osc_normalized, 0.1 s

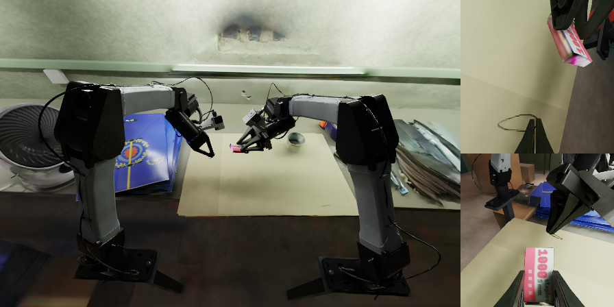R 346 -4 135, -37 87 -34, 92 39 -1, 31. L 327 104 109, -27 -63 -73, -75 -34 57, 4. Camera -88 17 582, 66 3 -75, 4 -100 0

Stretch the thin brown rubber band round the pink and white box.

[0.000, 0.000, 0.000, 0.000, 0.000, 0.000, 0.55, -0.012, -0.008, 0.026, -0.090, -0.046, -0.052, 1.00]
